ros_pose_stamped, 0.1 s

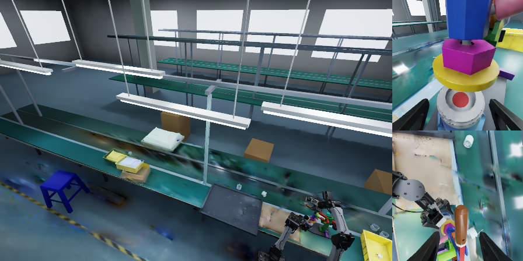R 407 -84 315, 42 36 -83, 91 -24 35, 55. L 417 -128 64, 47 -87 -15, -88 -48 -2, 83. Camera -861 589 1754, 80 25 -54, 30 -95 0
right_pose: {position: {x: 0.4066, y: -0.0841, z: 0.3149}, orientation: {x: -0.732, y: -0.617, z: -0.288, w: 0.005}}
right_gripper: {position: 0.0551}
left_pose: {position: {x: 0.4170, y: -0.1285, z: 0.0636}, orientation: {x: 0.648, y: -0.393, z: 0.564, w: 0.329}}
left_gripper: {position: 0.0833}

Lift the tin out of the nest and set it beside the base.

right_pose: {position: {x: 0.4067, y: -0.0843, z: 0.3149}, orientation: {x: -0.732, y: -0.617, z: -0.288, w: 0.004}}
right_gripper: {position: 0.0557}
left_pose: {position: {x: 0.4198, y: -0.1365, z: 0.0605}, orientation: {x: 0.652, y: -0.392, z: 0.559, w: 0.330}}
left_gripper: {position: 0.0835}
